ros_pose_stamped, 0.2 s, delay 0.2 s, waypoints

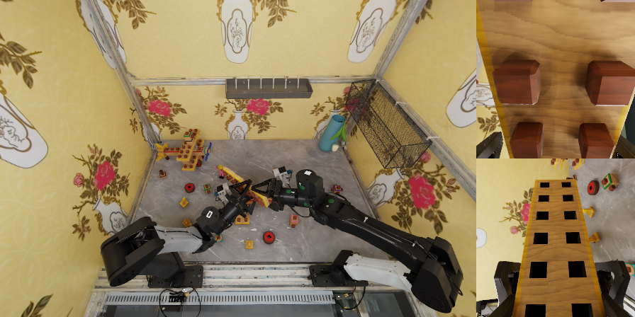R 217 -3 265, 30 91 -30, -4 -30 -95, 63. L 238 17 255, 68 -71 18, 4 29 96, 88. Camera -141 58 882, 65 1 -76, 0 -100 -2
right_pose: {position: {x: 0.2175, y: -0.0027, z: 0.2650}, orientation: {x: -0.800, y: 0.104, z: -0.110, w: 0.581}}
right_gripper: {position: 0.0632}
left_pose: {position: {x: 0.2382, y: 0.0174, z: 0.2549}, orientation: {x: 0.561, y: 0.305, z: 0.205, w: 0.742}}
left_gripper: {position: 0.0884}

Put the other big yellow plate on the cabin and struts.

right_pose: {position: {x: 0.2180, y: -0.0027, z: 0.2658}, orientation: {x: -0.802, y: 0.103, z: -0.111, w: 0.578}}
right_gripper: {position: 0.0222}
left_pose: {position: {x: 0.2404, y: 0.0169, z: 0.2565}, orientation: {x: 0.555, y: 0.303, z: 0.206, w: 0.747}}
left_gripper: {position: 0.0819}
